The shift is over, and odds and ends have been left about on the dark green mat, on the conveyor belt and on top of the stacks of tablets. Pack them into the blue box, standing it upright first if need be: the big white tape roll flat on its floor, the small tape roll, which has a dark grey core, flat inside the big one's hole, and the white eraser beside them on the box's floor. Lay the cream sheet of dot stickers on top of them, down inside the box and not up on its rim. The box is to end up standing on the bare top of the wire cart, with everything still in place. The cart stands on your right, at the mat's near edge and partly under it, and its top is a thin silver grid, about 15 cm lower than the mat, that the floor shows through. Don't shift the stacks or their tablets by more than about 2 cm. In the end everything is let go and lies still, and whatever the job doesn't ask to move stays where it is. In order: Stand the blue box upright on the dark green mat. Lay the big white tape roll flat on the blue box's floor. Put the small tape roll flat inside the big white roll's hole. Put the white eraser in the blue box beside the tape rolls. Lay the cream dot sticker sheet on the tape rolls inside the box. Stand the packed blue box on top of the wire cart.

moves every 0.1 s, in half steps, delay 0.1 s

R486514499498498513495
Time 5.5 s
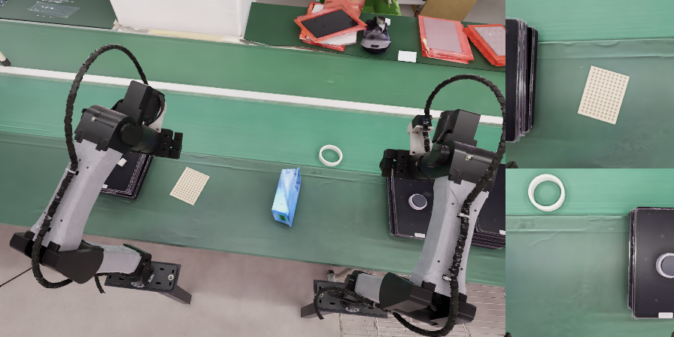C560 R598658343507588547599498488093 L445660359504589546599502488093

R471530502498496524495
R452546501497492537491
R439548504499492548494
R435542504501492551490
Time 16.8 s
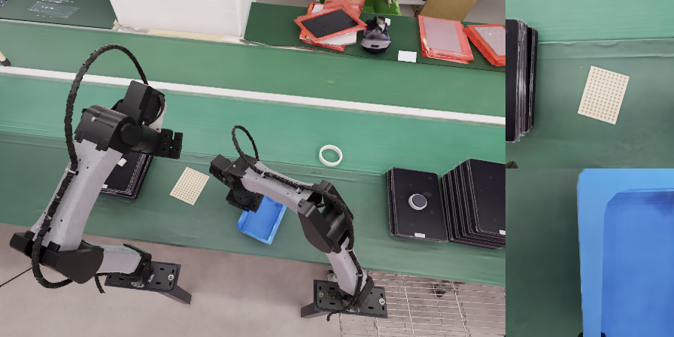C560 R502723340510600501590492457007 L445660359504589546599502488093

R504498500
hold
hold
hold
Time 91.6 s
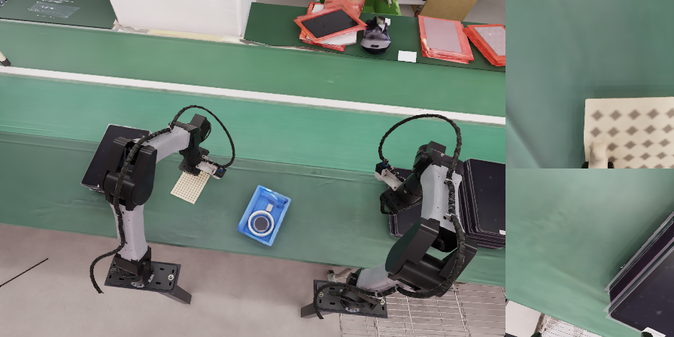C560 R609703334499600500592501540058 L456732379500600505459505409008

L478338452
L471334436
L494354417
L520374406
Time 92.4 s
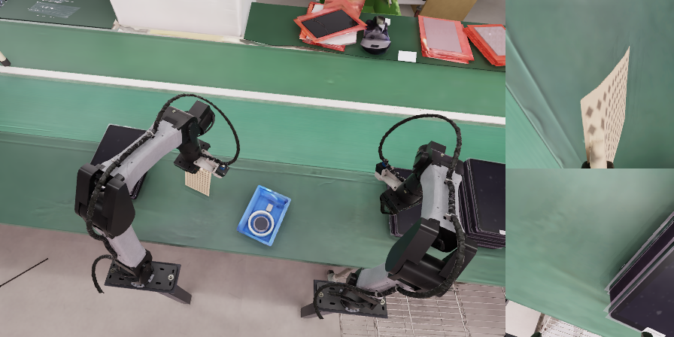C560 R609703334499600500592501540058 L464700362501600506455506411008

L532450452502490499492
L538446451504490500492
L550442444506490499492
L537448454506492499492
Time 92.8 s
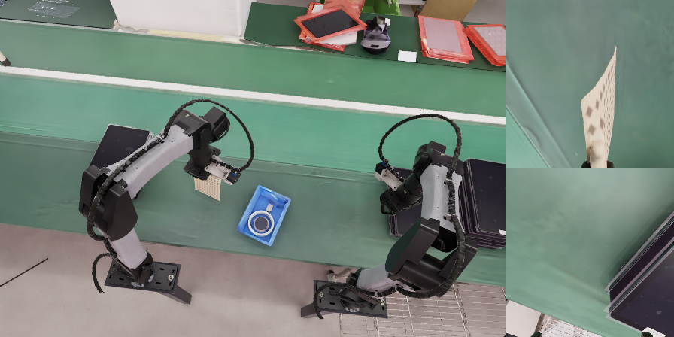C560 R609703334499600500592501540058 L473697355501600505455505411008

L534448456504490500492
L534448456504488500492
L547444450504490500492
L535460458503492501492
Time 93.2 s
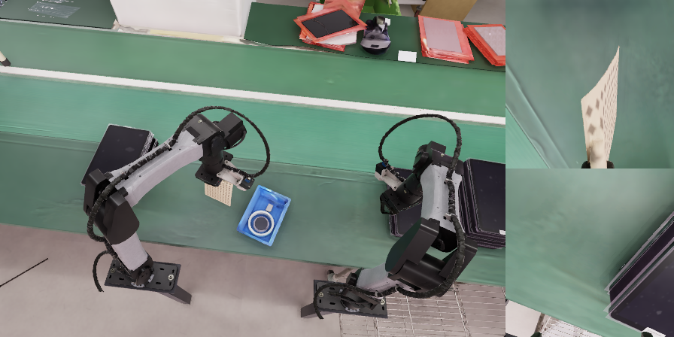C560 R609703334499600500592501540058 L483691349504600507455508411008

L531472458499490503492
L534478456500490504492
L550474451502490503492
L539474460501492502492
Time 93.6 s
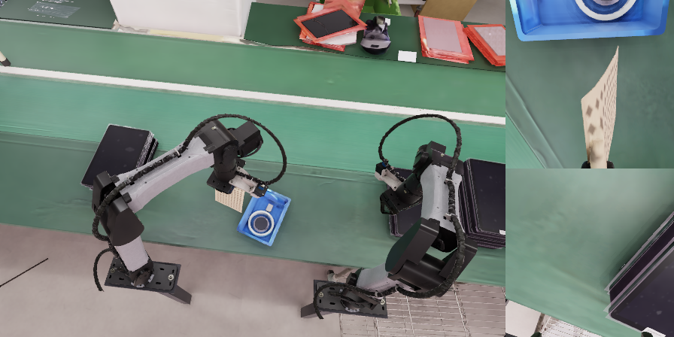C560 R609703334499600500592501540058 L492689342504600507455508411008

L535480462501490502492
L535488462502490503492
L544490457504490502492
L539490460503494501492
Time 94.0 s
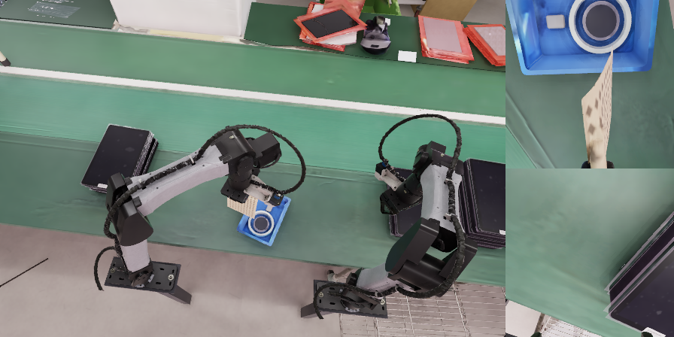C560 R609703334499600500592501540058 L501689335504600507455507411008

L529490471503492501492
L521488480503490501492
L517490485503490501492
L514490484503492501492
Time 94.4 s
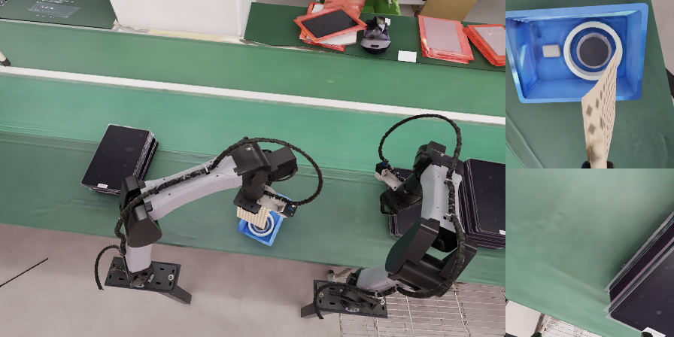C560 R609703334499600500592501540058 L507690330504600506457507410008

L511490484505494501492
L509488488504494500492
L508486493504494500492
L507486496504496500492
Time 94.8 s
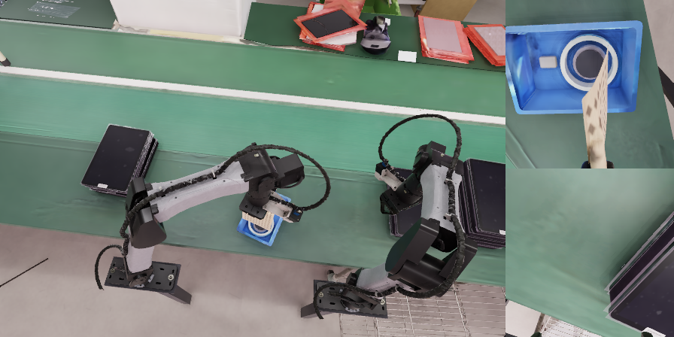C560 R609703334499600500592501540058 L509691327503600506457507410008

L509486495504496500492
L505488492
L500486496504496500492
L496484500504496500492
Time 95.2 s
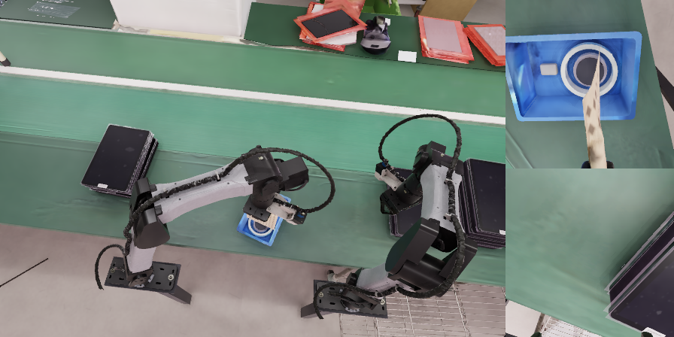C560 R609703334499600500592501540058 L512691326504600506457507410008

L493484504504496500492
L493484504504496500492
L493484504504496500492
L493484504505496501492
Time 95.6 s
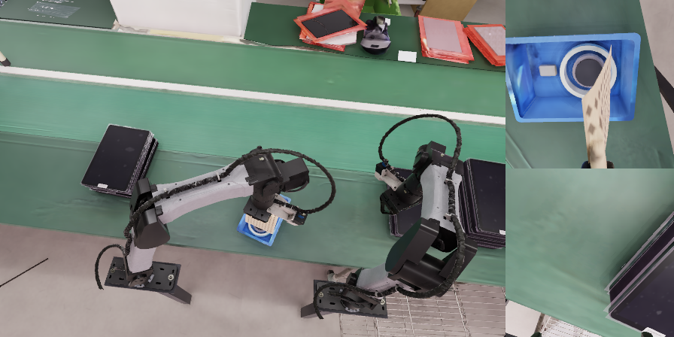C560 R609703334499600500592501540058 L512691326504600506457507410008

L493484504
L494488501
L495494499
L496498498
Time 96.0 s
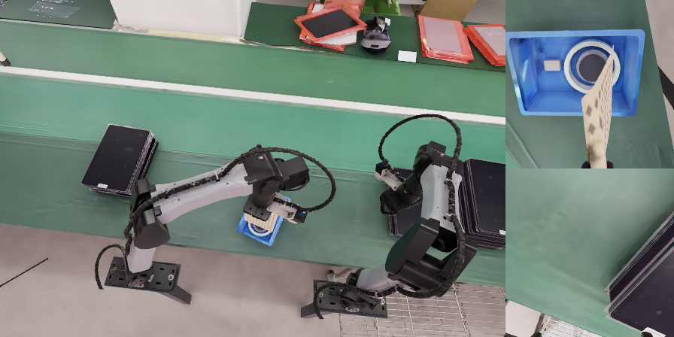C560 R609703334499600500592501540058 L511689327503600508459509409008

hold
hold
hold
hold
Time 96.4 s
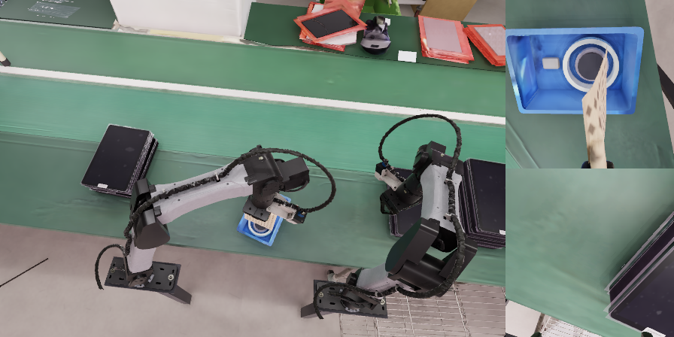C560 R609703334499600500592501540058 L511690327502600508459509409008

hold
hold
hold
hold
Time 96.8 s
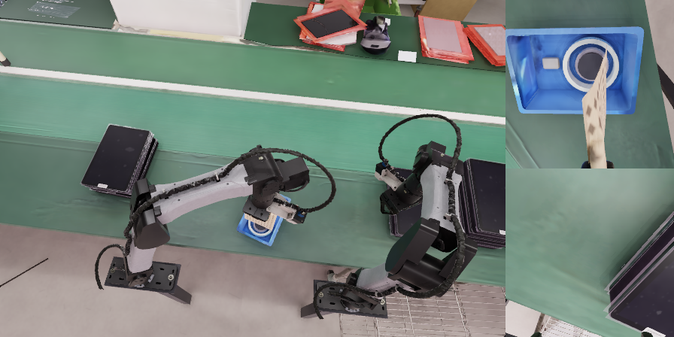C560 R609703334499600500592501540058 L511690327502600508459509409008

L498520492
L496542486498500501492
L494562483497500502492
L501566486497498499492
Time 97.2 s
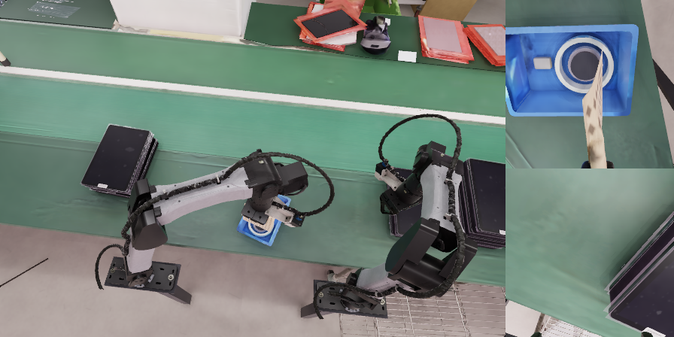C560 R609703334499600500592501540058 L509695324499600507458506410008

L519556516
L531544544499498494492
L545540566500498493492
L546550580
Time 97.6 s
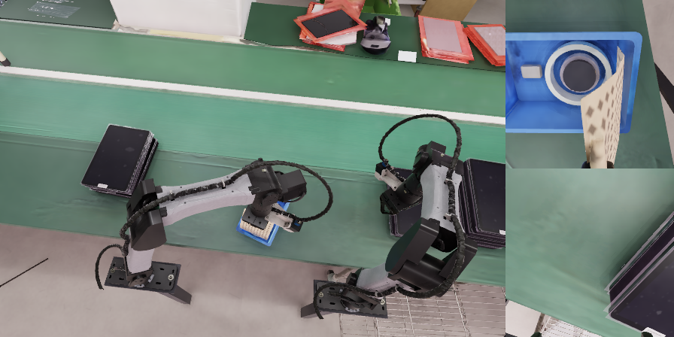C560 R609703334499600500592501540058 L511701327500600507459507409008

L544558581
L540562574
L536568567497506499492
L535570561499506498492
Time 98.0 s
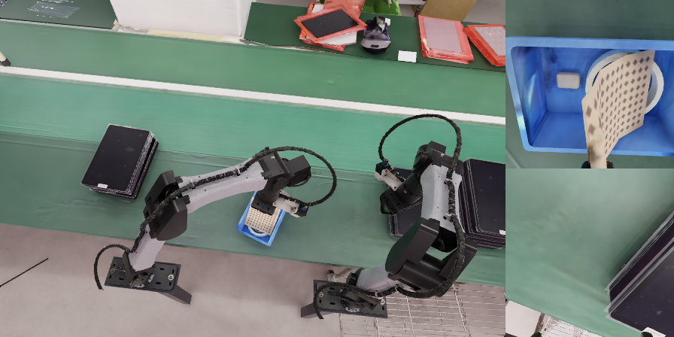C560 R609703334499600500592501540058 L517709339499600507461507408008

L526556543499506498492
L522554533498506497492
L519552528498506497492
L518554526
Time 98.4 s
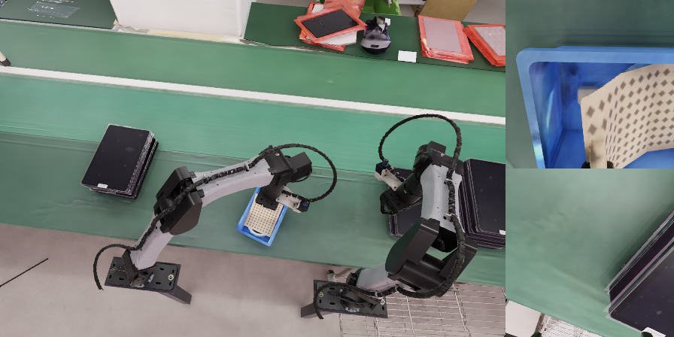C560 R609703334499600500592501540058 L519716344500600508460507409008

L512550521
L509552515
L506548510
L502550508
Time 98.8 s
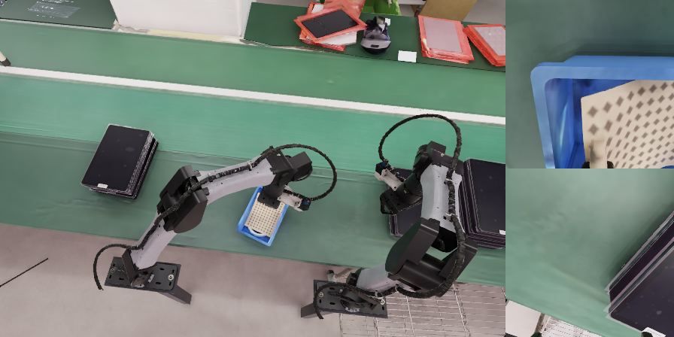C560 R609703334499600500592501540058 L521719347501600509459509409008

L499552505
L499554505495502503492
L499554505495502503492
L498554504495502503492
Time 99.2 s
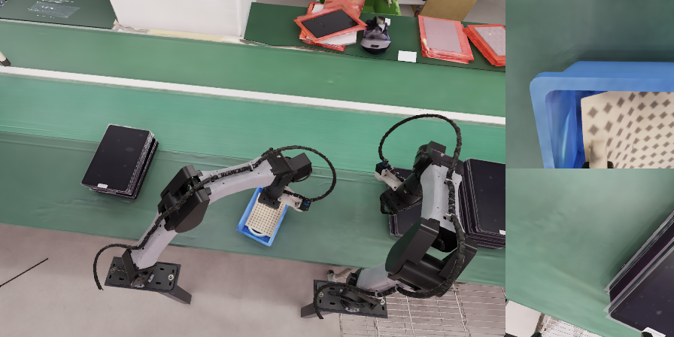C560 R609703334499600500592501540058 L521722347502600509459509409008

L496548505495502503492
L495540503495502503492
L496536505495502503492
L495534503495502503492
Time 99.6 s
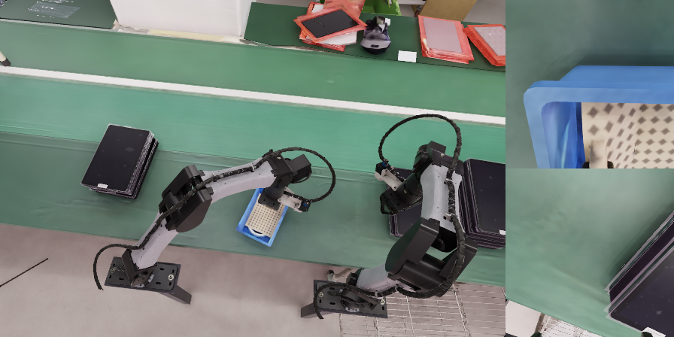C560 R609703334499600500592501540058 L522724348502600509459509409008

L494534501495502503492
L494534501495500503492
L496530500495500503492
L497520499
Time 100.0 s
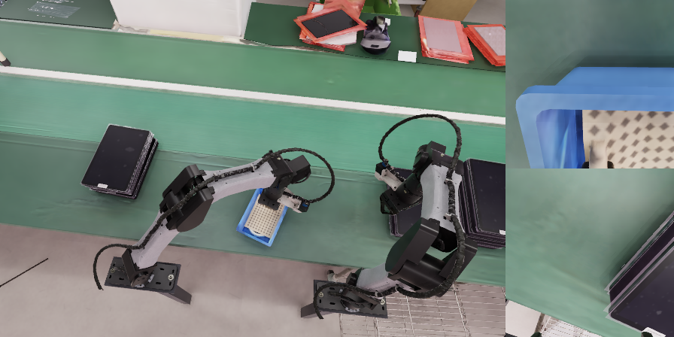C560 R609703334499600500592501540058 L521727348501600508459507409008

L499506498
hold
hold
L499496498
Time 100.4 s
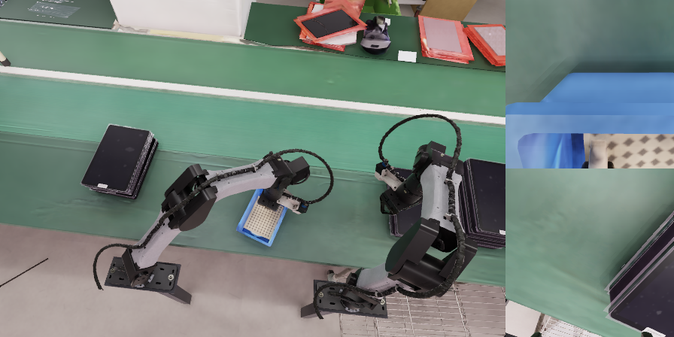C560 R609703334499600500592501540058 L521729348501600507459506409008

L499496498
L500496500
L500496500
L500494500
L500496500
L500496500
L500496500
L500496500
L500496500
L500496500
L500496500
L500496500
L500496500
L500496500
L500496500500500500514
L500496500500500500512
L500496500500500500510
hold
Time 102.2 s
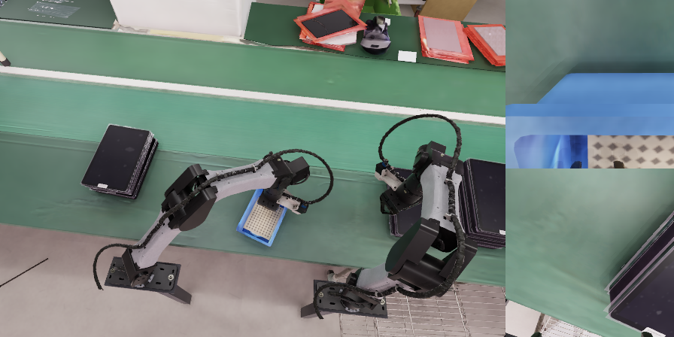C560 R609703334499600500592501540058 L521729348500600506458506409020

L500496500
L501496502
L496466498
L493438492500496500500
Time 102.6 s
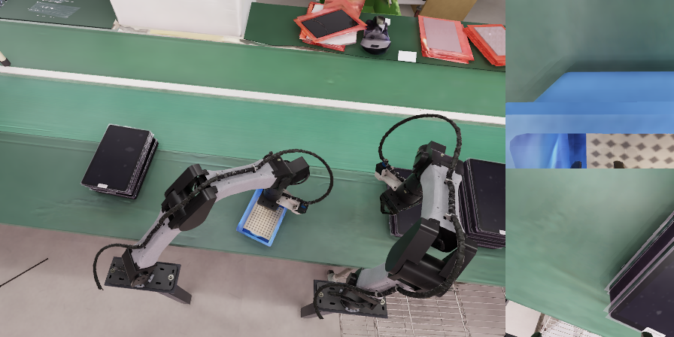C560 R609703334499600500592501540058 L520729347499600506458505409020

L494428494
L480428498501480495500
L460440499500464496500
L442460500498452497500
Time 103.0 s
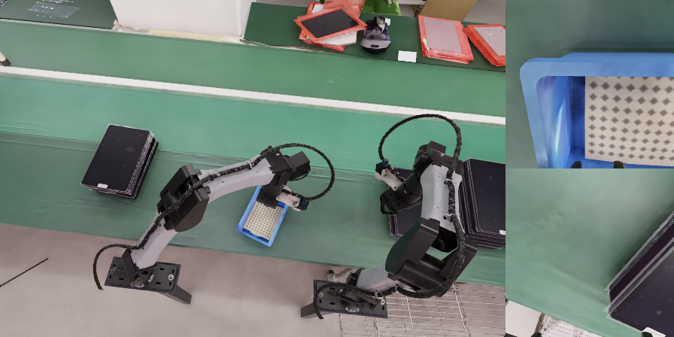C560 R609703334499600500592501540058 L518718347501600507464507407020

L432476504495444499500
L434488503495442499500
L440490501493442497500
R470502497501510502500 L447490502495446496500
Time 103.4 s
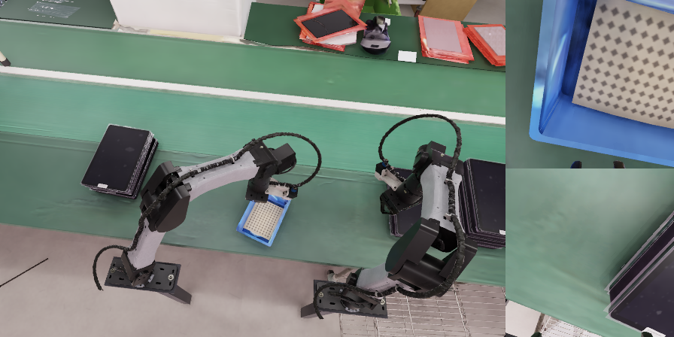C560 R609703334499600500592501540058 L506714348499600505490505401020

R440502497504518502500 L454486502497448495500
R430502496504522502500 L465490505497456495500
R419502498505528504493 L469492503498460497500
R418502500504534507493 L469494503498462497500
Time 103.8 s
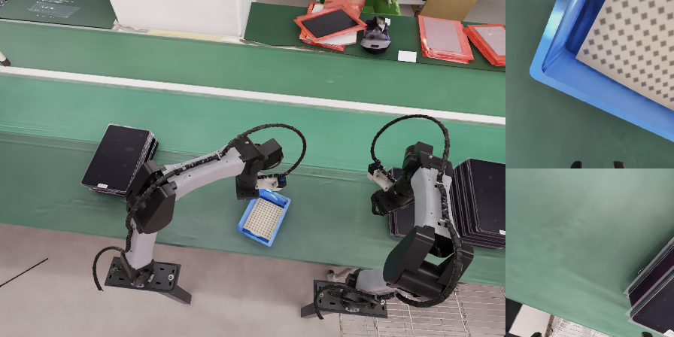C560 R600703333500600501594500534055 L499711348500600504512504401020

R408508499504538507500 L465496500496462498500
R430506500504532507500 L474496499496470498500
R432504499504534507500 L473494502498470497500
R427504500504536507500 L469496500497468499500
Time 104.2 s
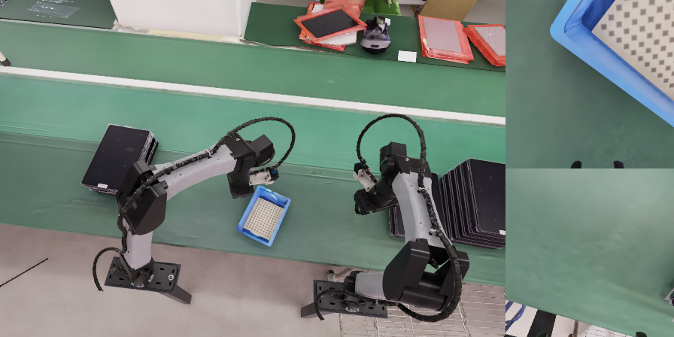C560 R588703332498600502597502522052 L495710349500600504527504404020

R413506499504538507500 L462496500497464499500
R430504500504532507500 L472496500497472499500
R433504501504536507493 L472496500497470499500
R428504501504538507493 L469496500497468499500
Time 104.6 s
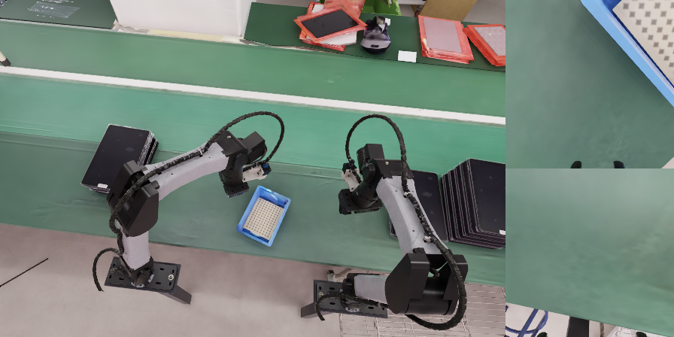C560 R576703332496600503599503510049 L490708350500600504540503408020

R413506499504538507500 L462496500496464500500
R433504501504532507500 L468496498497472499500
R436504502504536507500 L469496500497472499500
R429506503504538507500 L467496496496470500500
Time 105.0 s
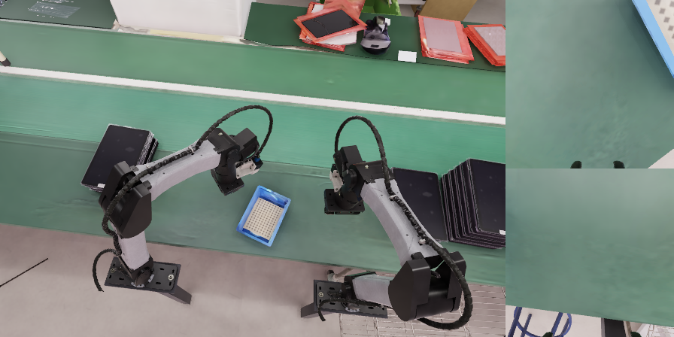C560 R564704331495600505600505498046 L485707350500600503553502415020

R414506501504538507500 L462496500496466500500
R434506503503532505500 L469498500496472500500
R436508506501536506492 L468498498496470500500
R431508509501538506492 L467498496496470500500
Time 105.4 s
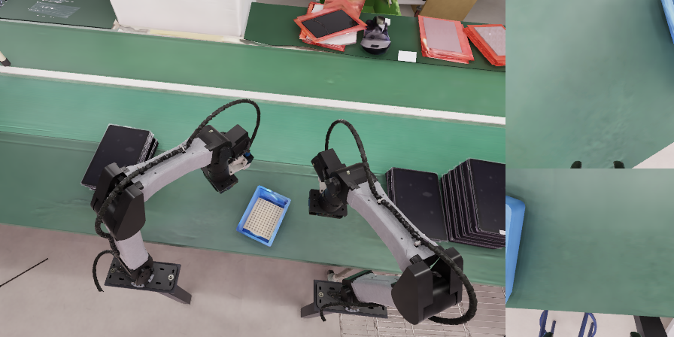C560 R553704329493600506599508485042 L480705351500600502564501423020

R419506509502536508500 L463498497496468500500
R428502513504530507500 L468498498497472502500
R440498517506530506500 L476498498498476501500
R450498518506528506500 L479502496497478502500
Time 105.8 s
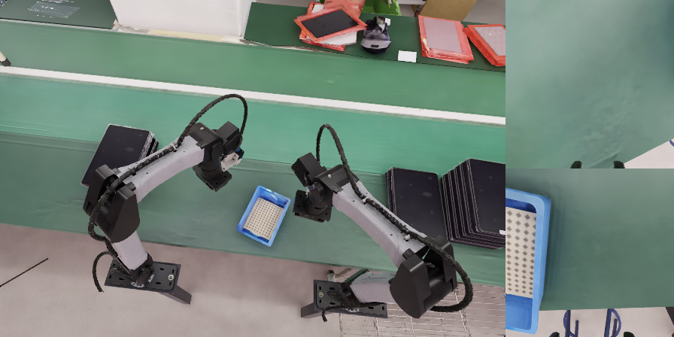C560 R542705328491599506596510474038 L476704351501600502574501432020

R454498516507524503500 L479502496497480502500
R460498515507520503500 L480502498497482502500
R465498516507518503500 L484502496498486501500
R471498518505514501500 L486504497498488501500
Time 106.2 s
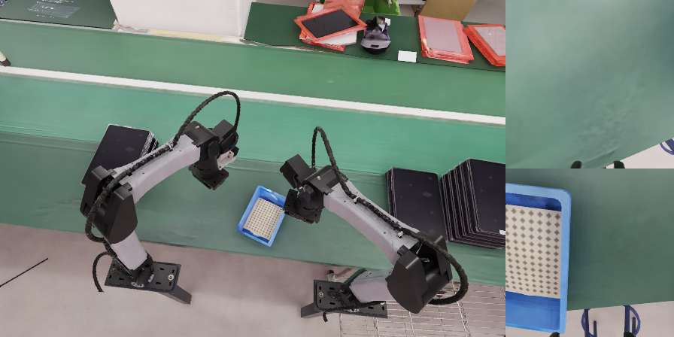C560 R536705328490599507593512466038 L473703351500600501579501438020

R475498517505512501500 L486504497498488501500
R475498517507510500500 L487504498498488501500
R476500515507510500500 L487504498497488502500
R477500516506510499500 L489504497497490502500
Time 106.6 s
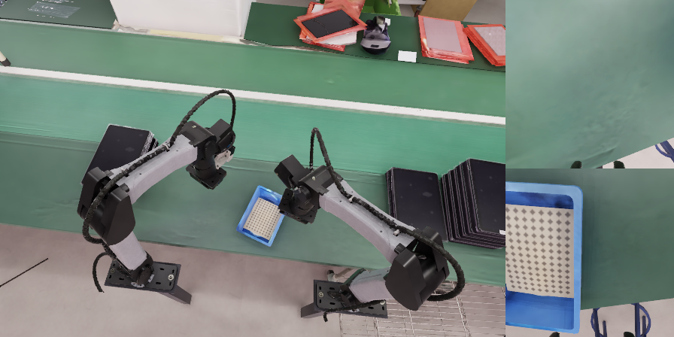C560 R533705328489599507591513462038 L472703351500600501581501442020

R483500518506508499500 L492504498497492502500
R490498518506506499500 L495506499
R493498516506504499500 L496506498
R493498516506502499500 L497504499
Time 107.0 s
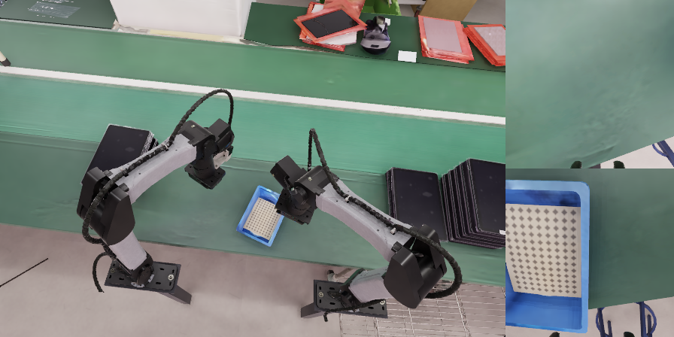C560 R532706328489599507590513459038 L471703351500600501582501443020

R493498516506502499500 L497506499
R493498516506502499500 L497504499
R494498513506502499500 L497504499
R498500508 L499504498
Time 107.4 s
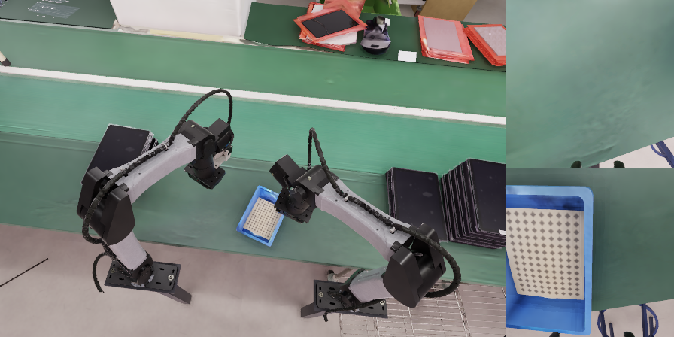C560 R531705330490599509590513459038 L471703351500600500583500444020

R500500504 L499504498
L499504498
hold
hold
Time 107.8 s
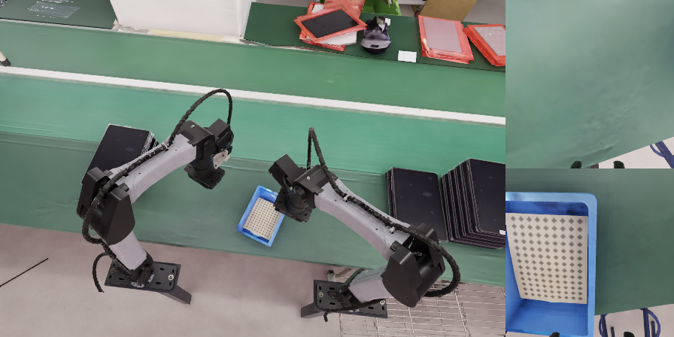C560 R531705330490599511590514459038 L470703351499600500583500445020

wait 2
R494524494
R488546491
R487572489
R489580490
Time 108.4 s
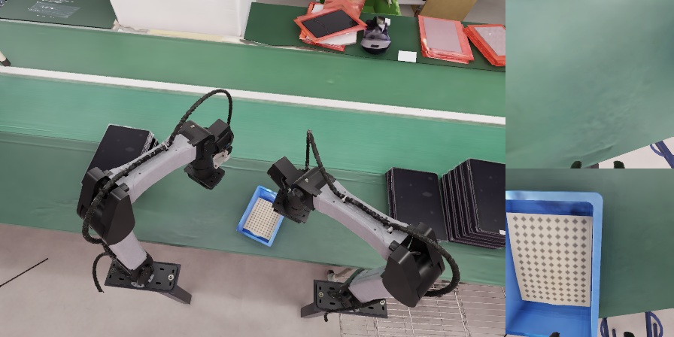C560 R529710329490599511590514459038 L470703351499600500583500445020

R492564498
R491550505
R492542507
R496544505
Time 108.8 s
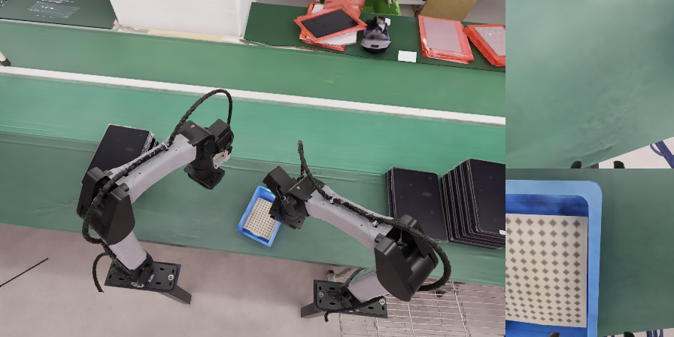C560 R528718330490599511590514459038 L470703351499600500583500445020

R498542501
R500536500
R501530497
R502528496
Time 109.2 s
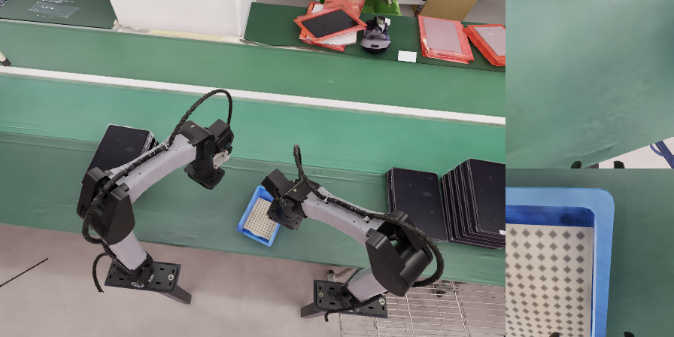C560 R527723331489599511590514459038 L470703351499600500583500445020

R504528495
R506530494
R505526492
R506520491
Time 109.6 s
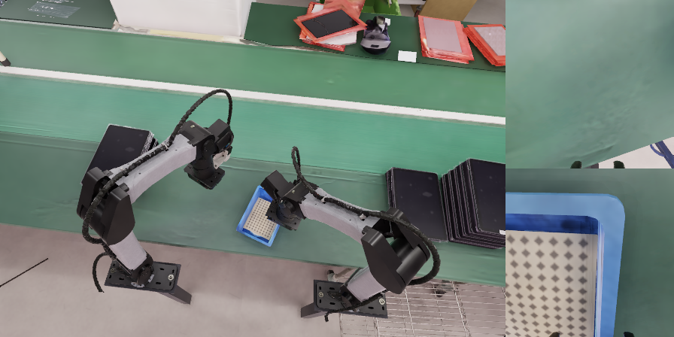C560 R527725331489599512590515459038 L470703351499600500583500445020

R506514491
R508512490
R510514489
R508510490
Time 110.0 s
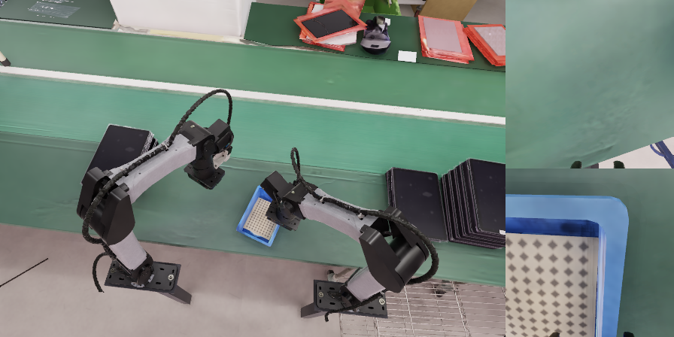C560 R527726331489599511590515459038 L470703351499600500583500445020

R505506492
R501502497
hold
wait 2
R502502499500502500462
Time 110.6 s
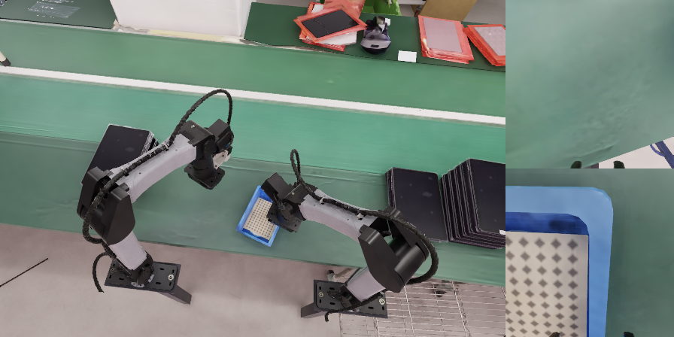C560 R527727330490599511590514459038 L470703351499600500583500445020

R502500499500502500462
R500500500500502500485
R500500500500500500495
R500500500500500500494
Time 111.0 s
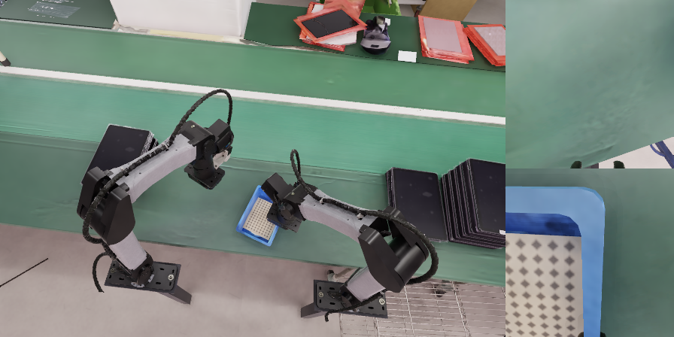C560 R527727330490599511590514458007 L470703351499600500583500445020

R500500500500500500494
R513470499500502500494
R526440501500506500494
R553436506500510500494
R574438514502512503494
R584450519503514505494
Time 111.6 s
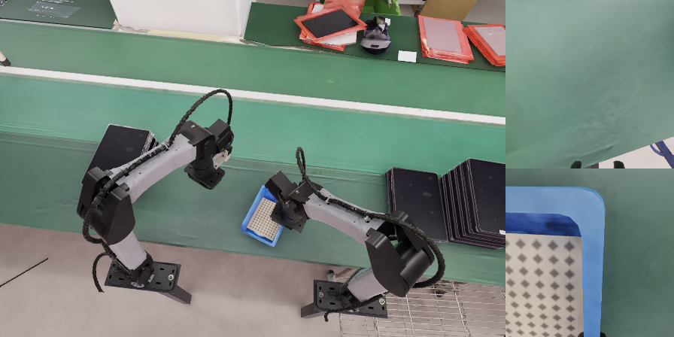C560 R534722330492599510587512453007 L470703351499600500583500445020

R563466511502506503494
R563476499499502503494
R566476497498502504494
R580472501499506505494
